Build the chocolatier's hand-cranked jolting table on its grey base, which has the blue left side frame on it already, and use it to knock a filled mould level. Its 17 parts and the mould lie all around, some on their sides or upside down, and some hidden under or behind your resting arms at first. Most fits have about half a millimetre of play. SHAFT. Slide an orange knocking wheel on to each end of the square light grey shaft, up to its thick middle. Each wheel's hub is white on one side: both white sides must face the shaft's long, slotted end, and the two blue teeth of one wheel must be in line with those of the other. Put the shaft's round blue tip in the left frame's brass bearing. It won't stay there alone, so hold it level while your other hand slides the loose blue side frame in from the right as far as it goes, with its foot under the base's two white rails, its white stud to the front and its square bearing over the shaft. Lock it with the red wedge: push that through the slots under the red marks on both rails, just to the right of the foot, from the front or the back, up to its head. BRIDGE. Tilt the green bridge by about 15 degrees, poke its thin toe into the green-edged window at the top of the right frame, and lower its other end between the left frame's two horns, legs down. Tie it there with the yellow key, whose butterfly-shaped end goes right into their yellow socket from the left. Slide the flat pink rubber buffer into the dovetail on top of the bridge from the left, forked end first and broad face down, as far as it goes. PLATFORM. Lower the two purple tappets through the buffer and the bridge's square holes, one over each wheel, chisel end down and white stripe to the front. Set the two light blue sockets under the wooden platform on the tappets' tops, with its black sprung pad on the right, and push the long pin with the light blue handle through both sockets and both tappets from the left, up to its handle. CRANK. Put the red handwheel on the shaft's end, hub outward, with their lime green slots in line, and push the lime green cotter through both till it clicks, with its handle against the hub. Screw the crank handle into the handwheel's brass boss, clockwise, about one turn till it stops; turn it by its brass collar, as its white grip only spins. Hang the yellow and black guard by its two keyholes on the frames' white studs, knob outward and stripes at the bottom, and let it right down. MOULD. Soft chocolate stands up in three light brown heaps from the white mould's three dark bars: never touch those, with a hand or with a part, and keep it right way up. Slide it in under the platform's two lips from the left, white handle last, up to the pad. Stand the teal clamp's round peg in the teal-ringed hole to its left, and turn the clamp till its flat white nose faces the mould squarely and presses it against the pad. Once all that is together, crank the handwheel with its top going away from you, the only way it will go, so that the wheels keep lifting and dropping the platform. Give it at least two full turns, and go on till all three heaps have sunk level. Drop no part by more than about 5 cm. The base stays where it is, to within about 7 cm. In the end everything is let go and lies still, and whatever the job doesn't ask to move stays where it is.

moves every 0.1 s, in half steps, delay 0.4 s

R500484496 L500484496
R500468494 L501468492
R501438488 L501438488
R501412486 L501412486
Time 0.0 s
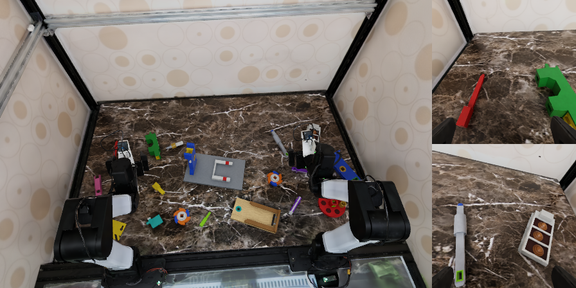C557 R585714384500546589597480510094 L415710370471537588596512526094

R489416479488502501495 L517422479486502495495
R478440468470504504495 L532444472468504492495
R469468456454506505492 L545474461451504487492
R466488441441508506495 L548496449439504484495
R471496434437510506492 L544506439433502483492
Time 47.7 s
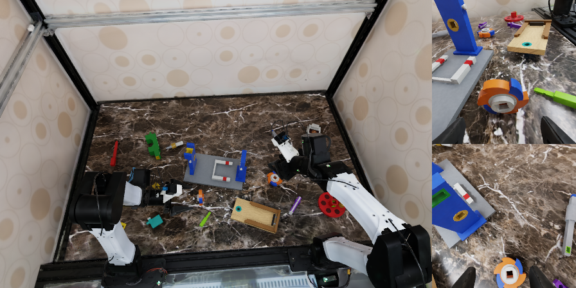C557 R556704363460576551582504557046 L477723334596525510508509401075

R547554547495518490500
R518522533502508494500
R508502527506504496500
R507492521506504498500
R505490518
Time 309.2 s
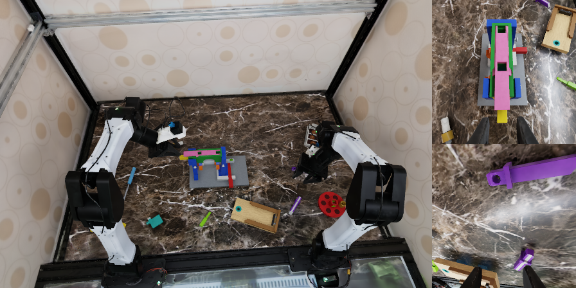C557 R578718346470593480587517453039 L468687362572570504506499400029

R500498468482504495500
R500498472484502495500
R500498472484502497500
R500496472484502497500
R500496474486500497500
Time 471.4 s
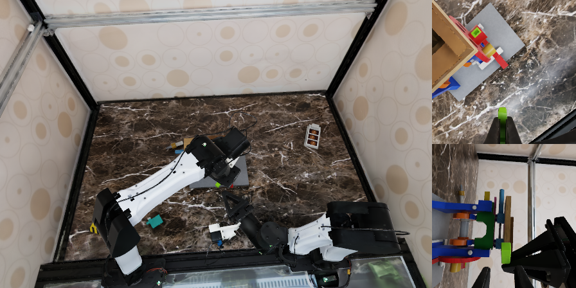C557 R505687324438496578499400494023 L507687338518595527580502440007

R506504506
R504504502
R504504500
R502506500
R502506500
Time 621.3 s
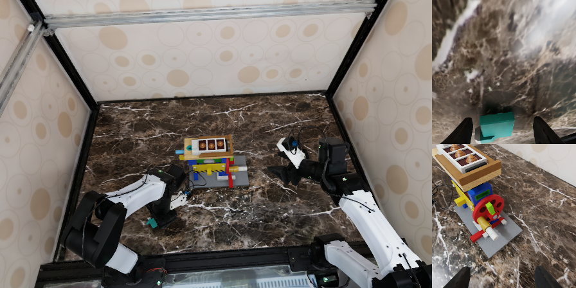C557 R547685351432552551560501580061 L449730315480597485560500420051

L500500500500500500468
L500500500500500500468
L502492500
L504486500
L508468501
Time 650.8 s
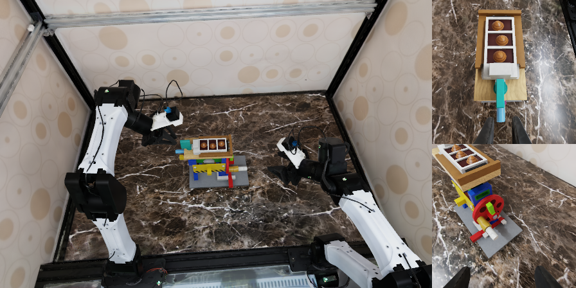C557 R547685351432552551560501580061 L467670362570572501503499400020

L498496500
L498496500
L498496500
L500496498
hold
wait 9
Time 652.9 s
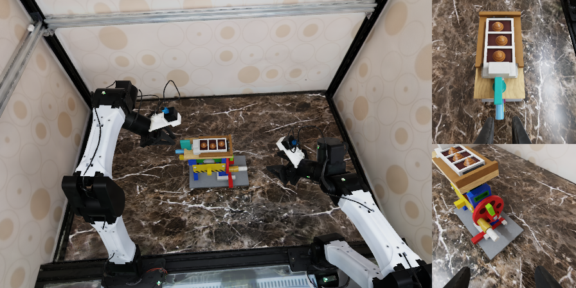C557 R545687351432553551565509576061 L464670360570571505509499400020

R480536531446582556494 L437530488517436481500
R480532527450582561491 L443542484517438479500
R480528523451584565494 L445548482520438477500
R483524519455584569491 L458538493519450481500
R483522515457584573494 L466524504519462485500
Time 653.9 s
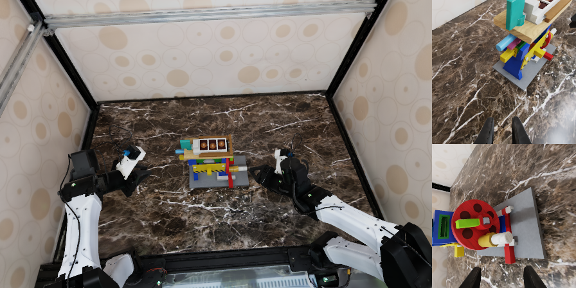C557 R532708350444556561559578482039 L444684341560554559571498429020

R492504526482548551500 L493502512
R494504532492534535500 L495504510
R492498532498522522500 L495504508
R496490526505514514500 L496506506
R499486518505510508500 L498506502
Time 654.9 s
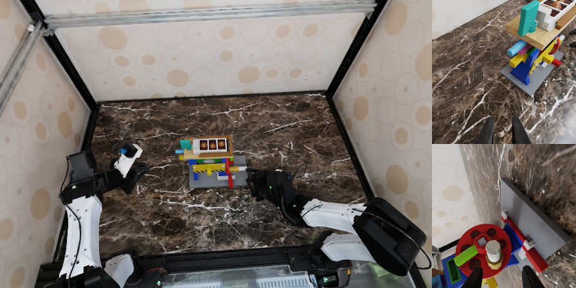C557 R528713353449548572504585447037 L443683344559552562572500431020

R502494506
R500494506
R500496504
hold
hold
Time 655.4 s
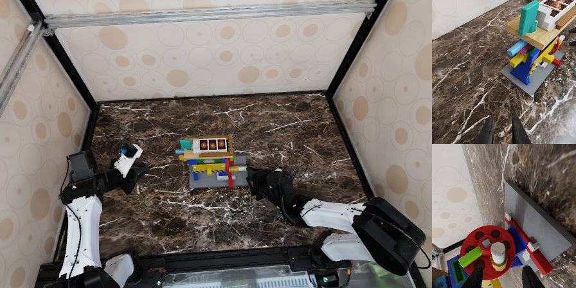C557 R528712353450546573503585448037 L443683344559552562572500431020

hold
hold
hold
hold
hold
R493508508
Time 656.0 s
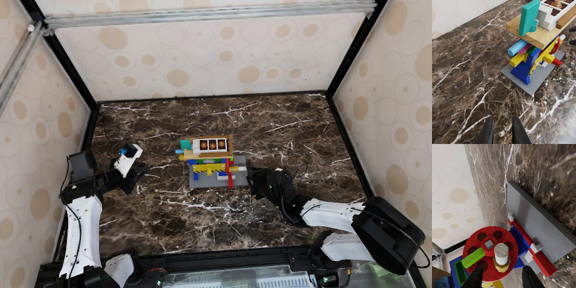C557 R528712354451546574502586449037 L443683344559552562572500431020

R487512515
R487512513
R489508515
R489502515
R489504517
R491504513
R491502511
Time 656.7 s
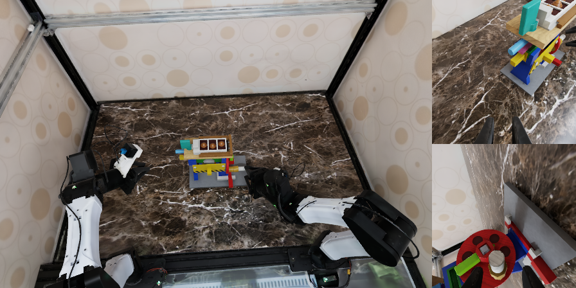C557 R526714356451547574503585448037 L443684344559552562573500431020

R491504511
R493506512
R495506510
R497506508
R498502506
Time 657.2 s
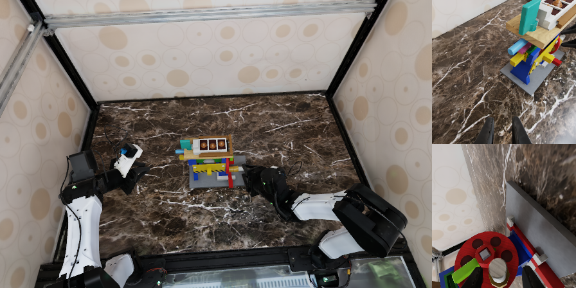C557 R524715358451546574503586449037 L443684344559552562573500431020

R500502504
hold
R502504502
R502504500
R502504500
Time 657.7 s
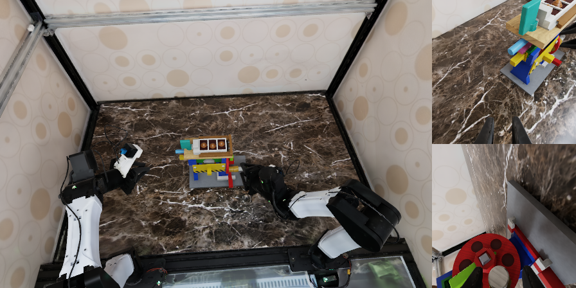C557 R523715359451546574502586449037 L443684344559552562573500431020

R500502500500498498495
R502502500500498498495
R502504498498500498495
R500502498498500500495
R500502498498500500495
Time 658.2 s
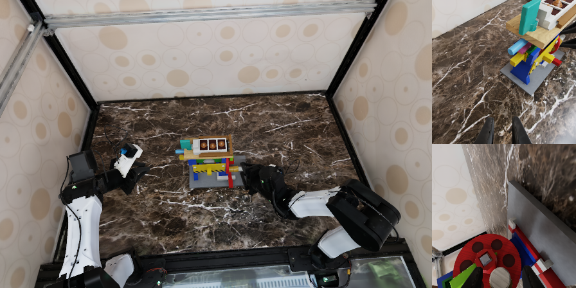C557 R523716360450546574503586449034 L443684344559552562573500431020

R500502498498500500495
R500502498498500500495
R500502498498500500495
R500502498498500500495
R500502500500500500495
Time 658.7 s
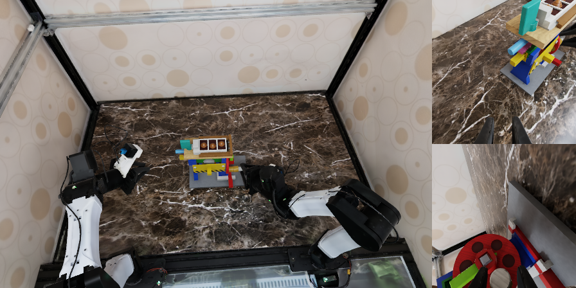C557 R523716360450546574503586449026 L443684344559552562573500431020

R500500500500500500495
R500500500500500500495
R500502500500500500495
R502502498500500500495
R502502498500500500495
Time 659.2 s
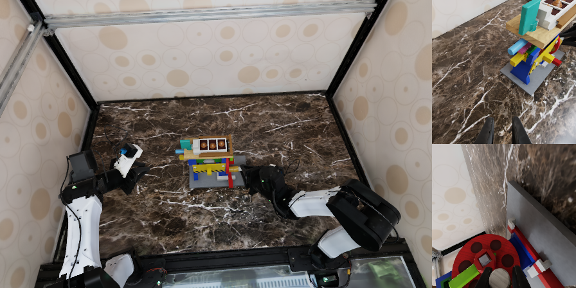C557 R523716360450546573503586449017 L443684344559552562573500431020

R502502498500500500495
R502502498500500500508
hold
hold
hold
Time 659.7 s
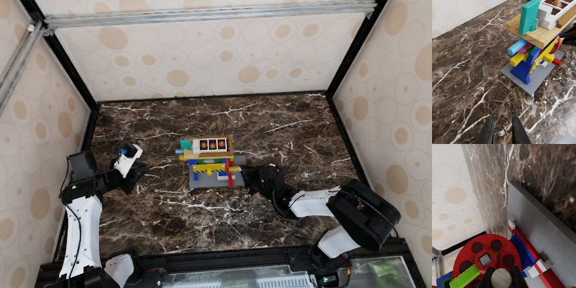C557 R523716360450546574503586449015 L443684344559552562572500431020

R496482506506502506500
R489462513511502511500
R483440519517502517500
R476420526522502524500
R485436519517502517500
R491452511509502509500
R486428521515502515500
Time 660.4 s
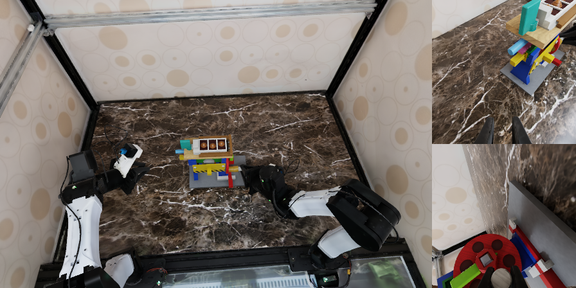C557 R523715360450545574503586449015 L443684344559552562572500431020

R482404531523504522500
R481400537523506522500
R481394541525506522500
R483392543525508522500
R485390545527508522500
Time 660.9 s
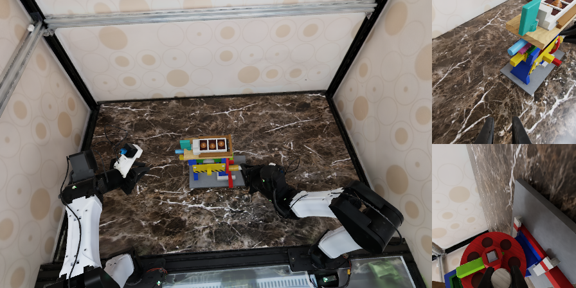C557 R523713360449544574502587450015 L443684344559552562572500431020

R487388549527508522500
R488386551527510522500
R490386555527510520500
R492386558529510520500
R494392558529510520500
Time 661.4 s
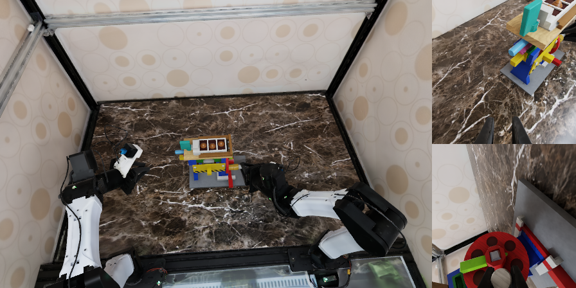C557 R523712361450546574503586449015 L443684344559552562572500431020

R496398558527510518500
R499416550521508514500
R499432544515508509500
R502422554519512511500
R503412566525514514500
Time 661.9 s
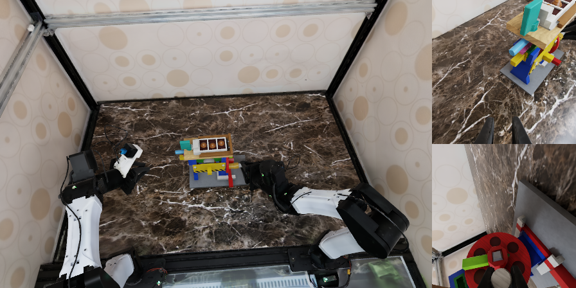C557 R523711362450548573504585447015 L443684344559552562572500431020

R505418569525516512500
R507424569523516512500
R507432567521516510500
R509440565520516507500
R512458559516516505500
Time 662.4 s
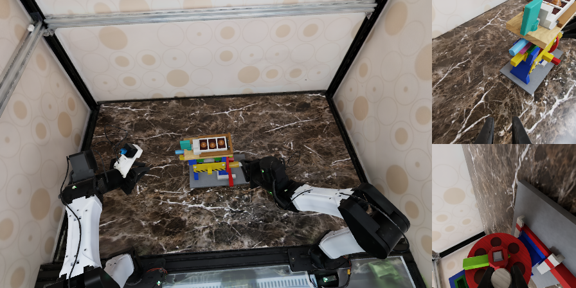C557 R523711363450550571506584445015 L443684344559552562572500431020

R514476551510514503500
R515494539504512498500
R516504533500510496500
R516508529500510496500
R514514525498508496500
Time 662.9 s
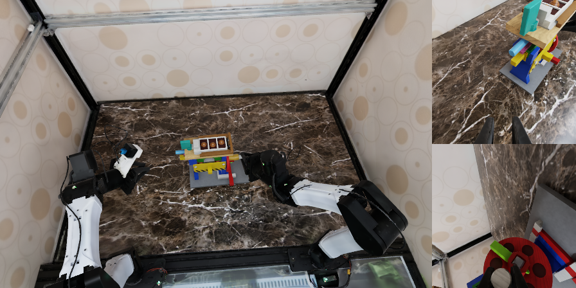C557 R523706369451546574503586449015 L443684344559552562572500431020

R510518523496506496500
R513518519494506496500
R509518513494504496500
R505518510494504498500
R501514510496502498500
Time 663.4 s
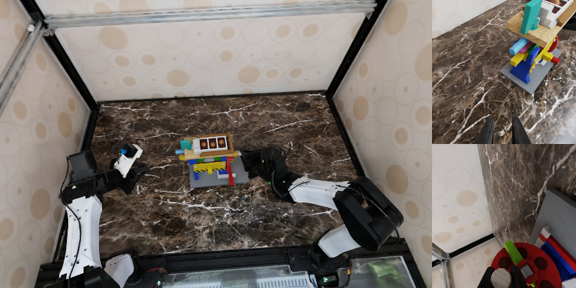C557 R522706372450544575503587450015 L443684344559552562572500431020

R497512510496500500500
R497512508
R500512506
R500512506
R500512504
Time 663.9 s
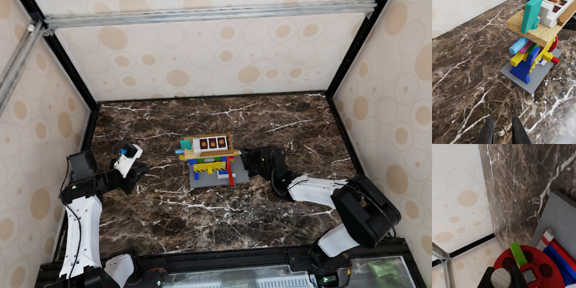C557 R522706373450544575502587451015 L443684344559552562572500431020

R500512504
R500512504
R500510504
R500510500
R502510498
R502508498
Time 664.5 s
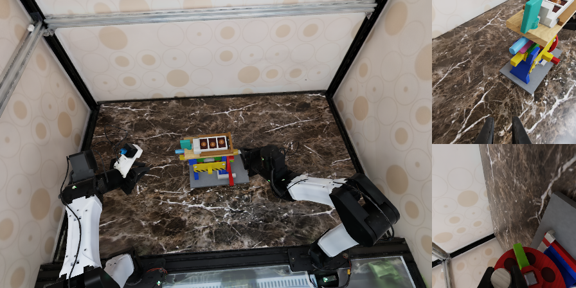C557 R522706374450544575502587451015 L443684344559552562572500431020

R502508498
R502508496
R504510496496502498500
R506512496496504498500
R510520499494504494500
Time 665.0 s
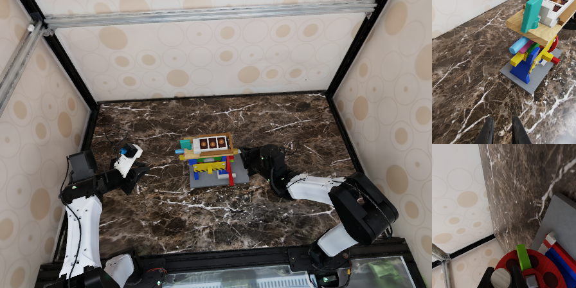C557 R522707374450544575502587450015 L443684344559552562572500431020

R516530501491506491500
R520546501487506489500
R524560498485506487500
R525568492483504485500
R523572486481504485500
R523576480481502483500
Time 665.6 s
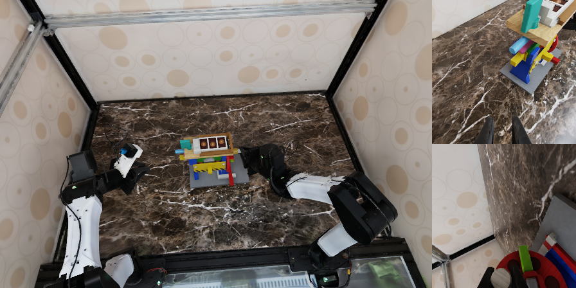C557 R522707375451545575502586449015 L443684344559552562572500431020

R524584476479500483500
R524588472477500482500
R524594468475498480500
R523598461473498480500
R523600458471496480500
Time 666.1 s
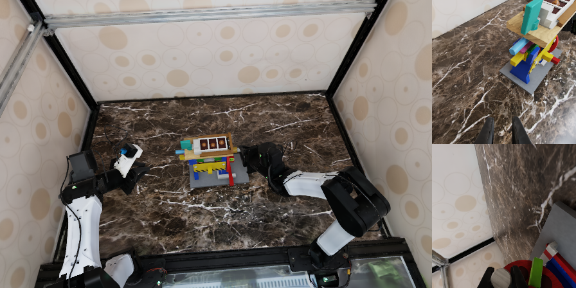C557 R522710378451545575501586449015 L443684344559552562572500431020

R521588461475496482500
R519574463481496485500
R517570461481496487500
R517560461485496489500
R519578453479496484500
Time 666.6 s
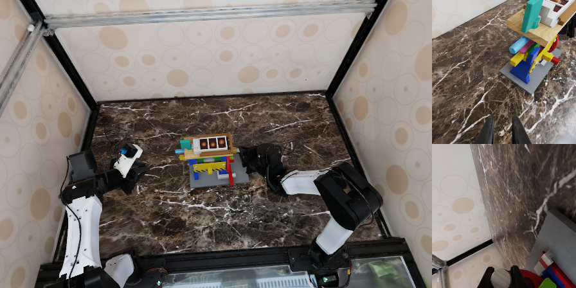C557 R522714379452546575502586448015 L443684344559552562573500431020

R522600443473494480500
R520596443473494480500
R520588443477494482500
R519570453483496485500
R517568455485496485500
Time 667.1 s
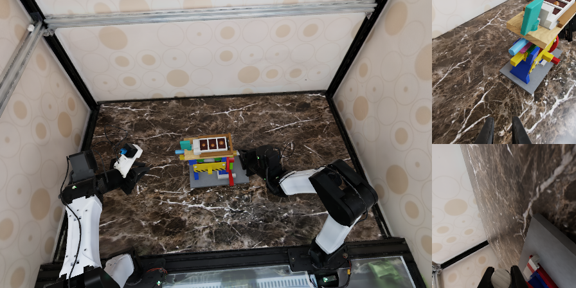C557 R522721377451550571505583444015 L443684344559552562572500431020

R517566457485496485500
R517568453483496485500
R515566451483496485500
R514566449483496485500
R511554455487496487500
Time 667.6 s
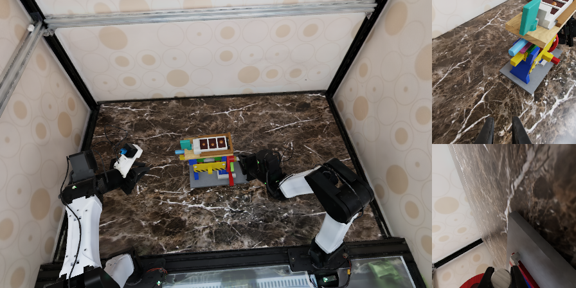C557 R522723375450550570505583444015 L443684344559552562572500431020

R509542459491498491500
R508528468496500494500
R508514476500502496500
R507504482502502498500
R507494488506504500500
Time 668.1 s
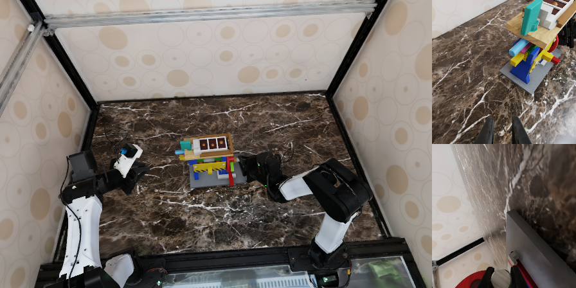C557 R522723374450548572504584446015 L443684344559552562572500431019

R505494488
R505494490
R505496490
R505496490
R505496490
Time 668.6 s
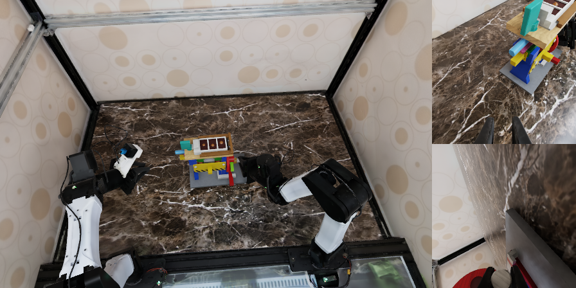C557 R522723373450547573503585447015 L443684344559552562573500431019

R505496490
R504496494
R504496496
R504496498
R504496498
R502496500
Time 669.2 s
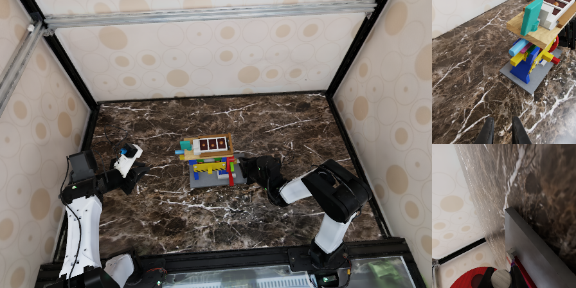C557 R522723372451546574503586449015 L443684344559552562573500431019

R502496500
R502496500
R502506494496498498500
R501516486492498495500
R502532474488494493500
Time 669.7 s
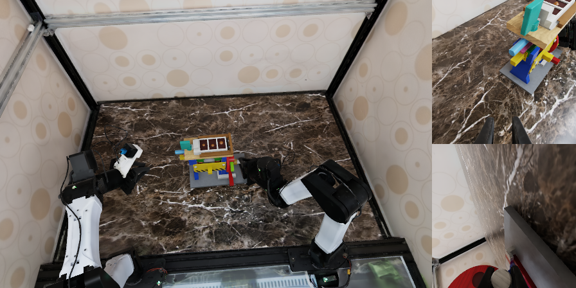C557 R522723372451546574503586449015 L443684344559552562573500431019

R501546464483490491500
R499544460483490491500
R497542460484490493500
R495536460486490495500
R493528461488490495500
R492522467490492497500
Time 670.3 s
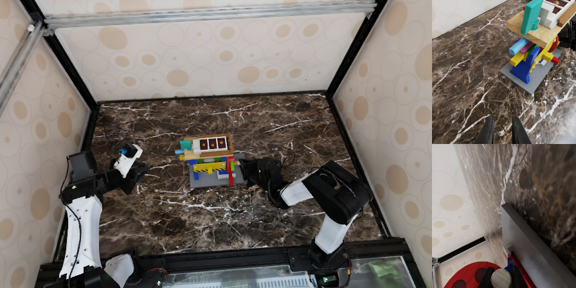C557 R523723370450546573503586448015 L443684344559552562573500431019

R490516469492492497500
R488510471494492500500
R486504473496492502500
R488498477498494502500
R487494481500494502500
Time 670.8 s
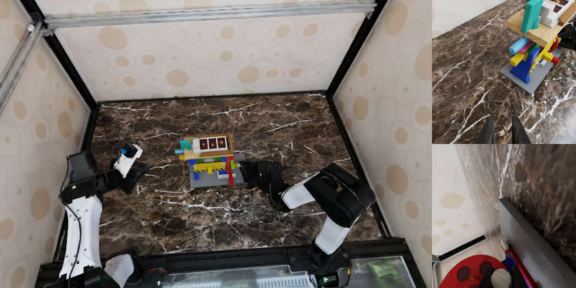C557 R523722367450545574503586449015 L443684344559552562573500431019

R489492483500496502500
R493490487500498502500
R487478487502496506500
R481466487505494510500
R479460490507494513500
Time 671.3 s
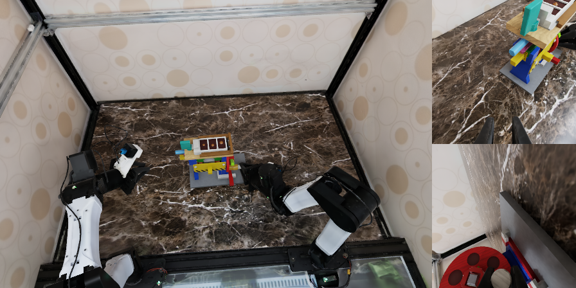C557 R523721365450544575502587450015 L443684344559552562572500431019

R478454494509496515500
R476446498509496515500
R476440502511496517500
R476434504513498517500
R475430508515498519500
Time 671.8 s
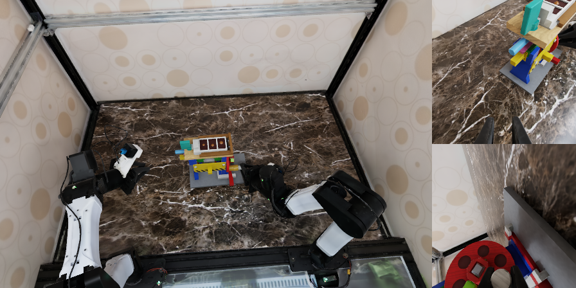C557 R523718363450543575502587451015 L443684344559552562573500431019

R475426512515498519500
R475422514515498521500
R479428513513498519500
R481440511509500515500
R486464505503498508500
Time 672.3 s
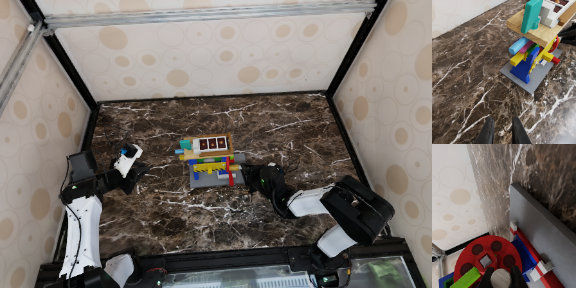C557 R523715362451542576502588452015 L443684344559552562573500431019

R490472501502498504500
R492480499500498502500
R492486499
R494492500498498500500
R494496500
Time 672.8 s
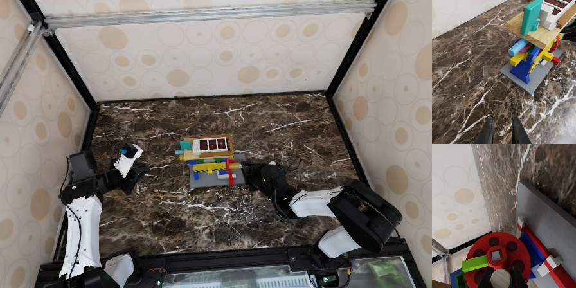C557 R523712362451542576500588452015 L443684344559552562573500431019

R496502498496498498500
R498508496494498496500
R498508494494498496500
R498506496494498496500
R498506496496498496500
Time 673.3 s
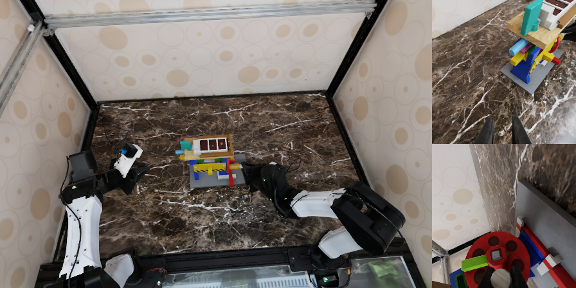C557 R524712361451543576500587451015 L443684344559552562573500431019

R498506496
R498506496
R498506496
R498506498
R498506498
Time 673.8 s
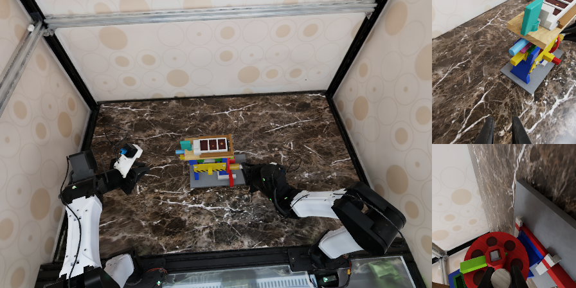C557 R524712361451544575501587450015 L443684344559552562573500431019

R498506496
R494484504502498502500
R487462511508498507500
R480432523517500515500
R475404536527502522500
R477400539527502522500
R479396541527504522500
R479394543527504522500
R479392545527504522500
R481392547527504520500
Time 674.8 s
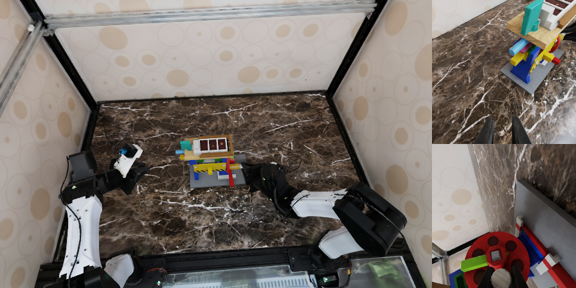C557 R524712361451544575501587450015 L443684344559552562573500431019

R483390549527504520500
R484392551527504520500
R486394553527504520500
R488404551525504518500
R491412549521504514500
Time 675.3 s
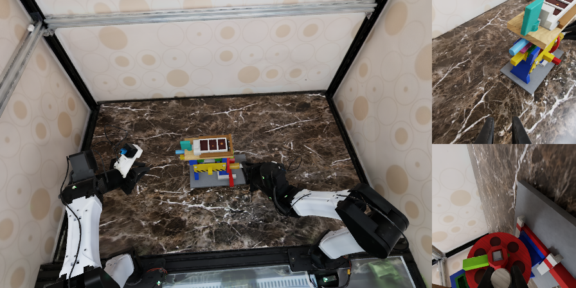C557 R524711361452546575502586448015 L443684344559552562573500431019

R491420549519504511500
R493428548519504509500
R494418558523506512500
R497410568527508514500
R497416570525510512500
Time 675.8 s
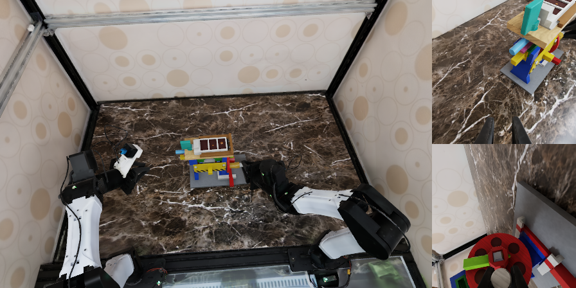C557 R524711362452549573503584446015 L443684344559552562573500431019

R499422570525510512500
R501428572523512510500
R503432574523512510500
R503442572522512508500
R505450573520512507500
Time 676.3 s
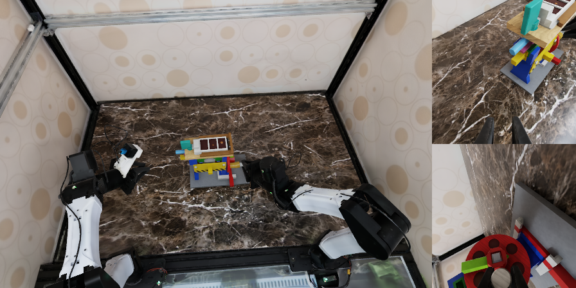C557 R524712363452551571506583444015 L443684344559552562573500431019

R505458571518510505500
R505464569516510505500
R504458564518510505500
R501454566520510505500
R499448566522510508500
